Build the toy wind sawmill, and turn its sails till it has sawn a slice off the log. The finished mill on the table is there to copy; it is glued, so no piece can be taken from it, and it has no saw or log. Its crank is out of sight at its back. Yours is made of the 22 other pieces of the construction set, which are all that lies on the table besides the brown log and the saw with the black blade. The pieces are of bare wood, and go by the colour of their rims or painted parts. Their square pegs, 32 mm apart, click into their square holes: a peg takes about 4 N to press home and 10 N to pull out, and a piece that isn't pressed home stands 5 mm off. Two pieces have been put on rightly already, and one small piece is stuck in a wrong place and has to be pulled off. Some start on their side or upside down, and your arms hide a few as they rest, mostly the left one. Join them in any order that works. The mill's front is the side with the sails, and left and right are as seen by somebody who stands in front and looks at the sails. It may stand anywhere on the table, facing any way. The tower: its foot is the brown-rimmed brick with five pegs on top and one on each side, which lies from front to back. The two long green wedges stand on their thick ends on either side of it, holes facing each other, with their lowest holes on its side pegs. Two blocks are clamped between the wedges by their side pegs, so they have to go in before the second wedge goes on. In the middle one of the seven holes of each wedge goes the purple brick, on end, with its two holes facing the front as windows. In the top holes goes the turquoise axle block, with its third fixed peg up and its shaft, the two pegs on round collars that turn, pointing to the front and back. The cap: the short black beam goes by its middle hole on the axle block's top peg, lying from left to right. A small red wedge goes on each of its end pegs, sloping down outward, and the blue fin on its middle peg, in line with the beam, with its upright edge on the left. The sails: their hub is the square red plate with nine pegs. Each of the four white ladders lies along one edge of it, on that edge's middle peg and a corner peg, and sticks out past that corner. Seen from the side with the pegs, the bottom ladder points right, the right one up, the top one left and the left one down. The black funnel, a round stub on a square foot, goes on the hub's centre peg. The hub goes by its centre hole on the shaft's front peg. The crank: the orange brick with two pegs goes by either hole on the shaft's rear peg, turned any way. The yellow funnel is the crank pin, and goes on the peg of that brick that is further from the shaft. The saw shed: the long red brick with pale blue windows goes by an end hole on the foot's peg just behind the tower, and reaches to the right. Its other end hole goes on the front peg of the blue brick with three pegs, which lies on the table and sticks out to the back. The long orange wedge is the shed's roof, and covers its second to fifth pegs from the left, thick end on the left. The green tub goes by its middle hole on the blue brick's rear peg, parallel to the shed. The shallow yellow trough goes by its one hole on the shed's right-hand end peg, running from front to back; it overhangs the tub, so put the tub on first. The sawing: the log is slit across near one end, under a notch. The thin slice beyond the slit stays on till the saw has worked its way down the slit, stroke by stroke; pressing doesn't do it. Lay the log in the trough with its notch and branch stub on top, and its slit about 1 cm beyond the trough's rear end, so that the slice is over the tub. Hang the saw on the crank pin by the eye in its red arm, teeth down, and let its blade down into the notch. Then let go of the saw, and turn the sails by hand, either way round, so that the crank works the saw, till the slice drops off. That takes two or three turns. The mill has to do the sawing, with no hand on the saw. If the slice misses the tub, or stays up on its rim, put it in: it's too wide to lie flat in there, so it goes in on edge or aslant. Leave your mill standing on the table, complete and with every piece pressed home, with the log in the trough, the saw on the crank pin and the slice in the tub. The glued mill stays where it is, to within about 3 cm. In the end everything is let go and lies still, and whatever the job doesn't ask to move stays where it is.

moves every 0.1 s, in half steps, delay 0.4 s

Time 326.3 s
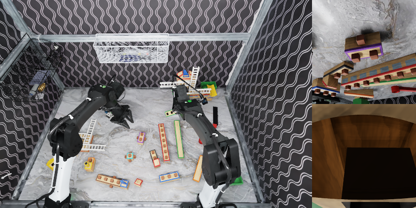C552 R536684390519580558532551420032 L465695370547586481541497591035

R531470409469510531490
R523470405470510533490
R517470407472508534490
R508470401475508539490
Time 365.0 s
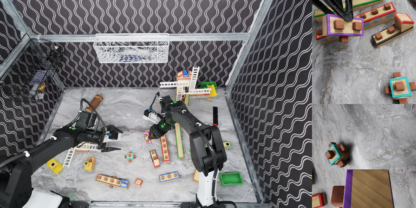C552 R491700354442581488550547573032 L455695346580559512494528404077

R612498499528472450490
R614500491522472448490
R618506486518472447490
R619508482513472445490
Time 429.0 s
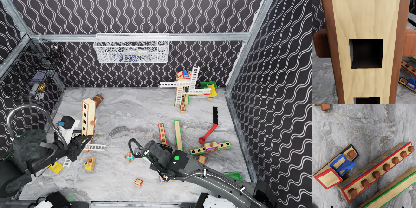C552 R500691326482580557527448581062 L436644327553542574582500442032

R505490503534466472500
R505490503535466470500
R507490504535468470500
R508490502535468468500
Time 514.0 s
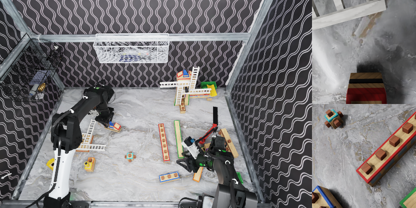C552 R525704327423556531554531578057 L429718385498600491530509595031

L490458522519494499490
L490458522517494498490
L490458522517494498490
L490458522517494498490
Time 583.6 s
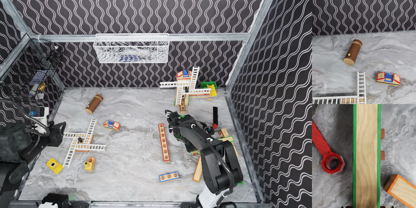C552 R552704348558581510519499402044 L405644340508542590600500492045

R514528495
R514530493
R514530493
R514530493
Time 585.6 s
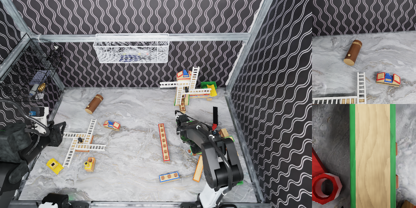C552 R560715351557581510518500402044 L405644340508542591600500492045

R503514488495498497500
R503512488495498497500
R503512488
R505508491
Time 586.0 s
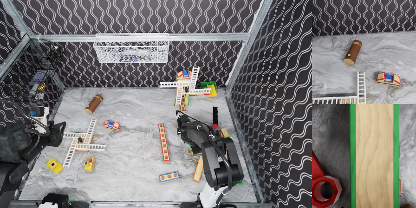C552 R561716351557581511518501402044 L405644340508542591600500492045

R503504495
hold
hold
hold
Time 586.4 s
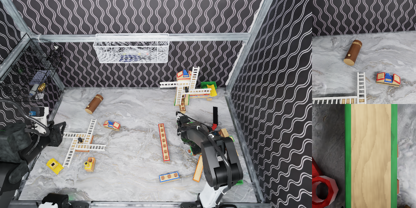C552 R561717350557581510518499402044 L405644340508542591600500492045

R500500500500500500460
R500500500500500500460
R499500498500500500469
R499500498500500500469
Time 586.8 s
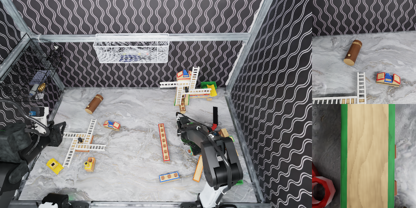C552 R561717350558581510519498402044 L405644340508542591600500492045

R501500498500500500469
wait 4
R501488498
R500478500
R500458500
R500438500
R498410508
R497384520
R497356526508502500490
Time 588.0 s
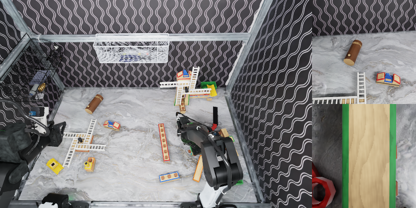C552 R561717350558581510519498402031 L405644340508542591600500492045

R502340517507502498490
R495344505497488495490
R489358493490476491490
R483388485481464487490
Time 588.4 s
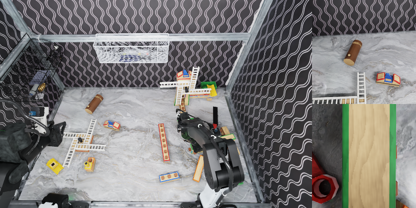C552 R561709351557582508519496402031 L405644340508542591600500492045

R477410486477456486490
R478428490477452484490
R480434497480452482490
R479438503482452481490
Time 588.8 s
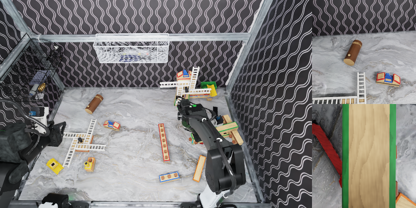C552 R558690354556582510524496403031 L405644340508542591600500492045

R477440508485450479490
R478444513487450478490
R480448513485450477490
R479450515485452477490
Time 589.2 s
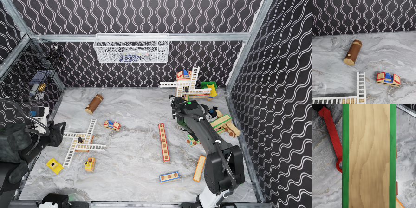C552 R553685353556582512543483411031 L405644340508542591600500492045

R477452517488452476490
R475454516488452476490
R475456516488450476490
R475456516488452476490
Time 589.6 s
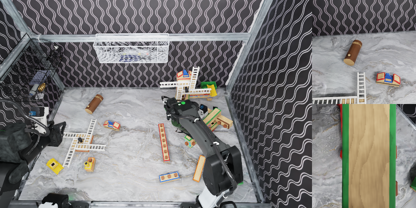C552 R546682352557580517564470430031 L405644340508542591600500492045

R474456518490452477490
R471456517490452477490
R471458517490452477490
R469458516490452475490
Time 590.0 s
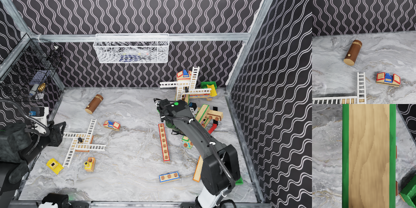C552 R540681352558579522576458451031 L405644340508542591600500492045

R469460516492452475490
R467460516492452475490
R467458516492452477490
R467458516492454475490
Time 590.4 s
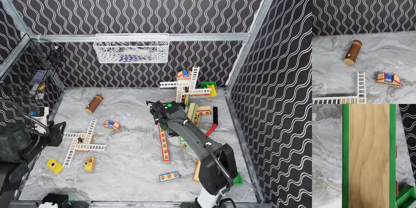C552 R534680351558577527582447477031 L405644340508542591600500492045

R465460515494454476490
R463462515494454476490
R463462513494454476490
R463462513494454476490
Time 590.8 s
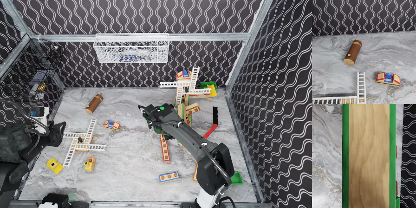C552 R529680350557575533580439500031 L405644340508542591600500492045

R461460512494454476490
R460460512494454476490
R458462511494454476490
R459464508494454476490
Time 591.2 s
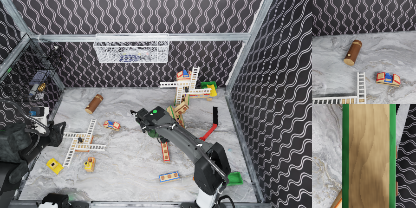C552 R522680349556573539568432527031 L405644340508542591600500492045

R459464506495454474490
R457464505497454474490
R457464505497456474490
R457464505497456474490
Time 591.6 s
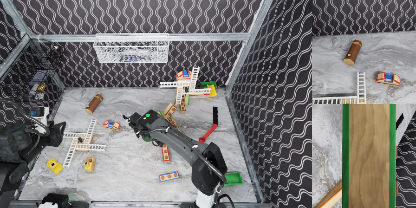C552 R516679347554571545552430549031 L405644340508542591600500492045

R455464505497456474490
R456462503497456474490
R454462502497456474490
R454464500497456474490
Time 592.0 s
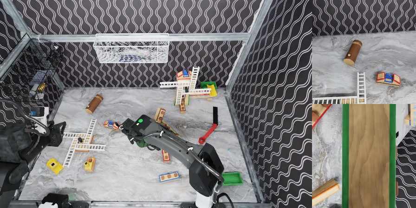C552 R511680345552569551529430565031 L405644340508542591600500492045

R455464498497456474490
R455466496497456472490
R453466496499456473490
R454466494499456473490
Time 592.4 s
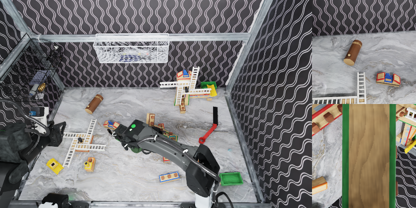C552 R505679343548567557504434575031 L405644340508542591600500492045

R452466493499456473490
R452466493499456473490
R450466493499456473490
R451468491501456473490
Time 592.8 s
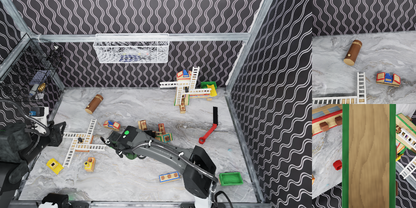C552 R500679340545565561481440578031 L405644340508542591600500492045

R449468488501456473490
R450468487501458473490
R450470487501458471490
R450470485502458469490
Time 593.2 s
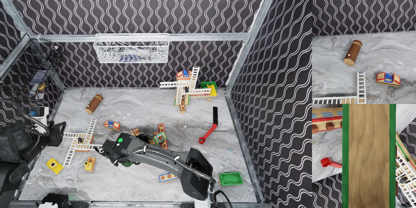C552 R494679336540562567452452573031 L405644340508542591600500492045

R453470483502458469490
R453468481502458469490
R453468481504458470490
R452470479504456470490
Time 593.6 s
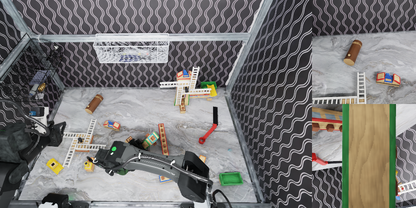C552 R488679332535560572431465563031 L405644340508542591600500492045

R452472479504456470490
R454476477504458468490
R457480476505458466490
R465496482507468473490
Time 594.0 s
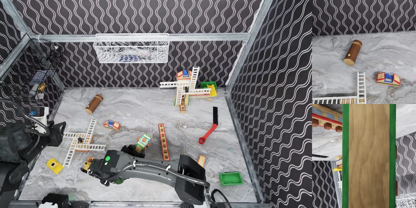C552 R483679328529558576414480548031 L405644340508542591600500492045

R475504491507476481490
R484510498508484486490
R489506503509488490490
R489502503510492494490
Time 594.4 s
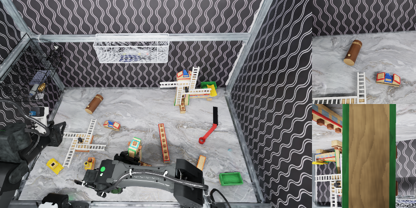C552 R477679323521556580404495529031 L405644340508542591600500492045

R491498504509494498490
R491498504509496498490
R493498504508496500490
R493500504509496498490
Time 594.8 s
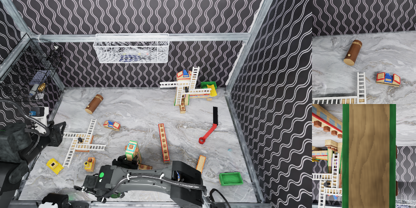C552 R476683322520555581403502523031 L405644340508542591600500492045

R493500504509496498490
R493492504508496500490
R493488504508496500490
R493482504508496500490
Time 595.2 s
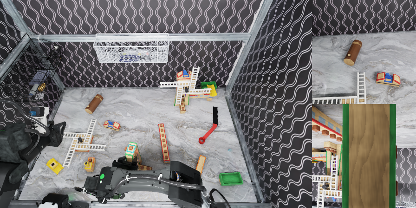C552 R476686322519555581402502522031 L405644340508542591600500492045

R495480505508496500490
R495480505509496498490
R497480503509496498490
R497480503509496498490
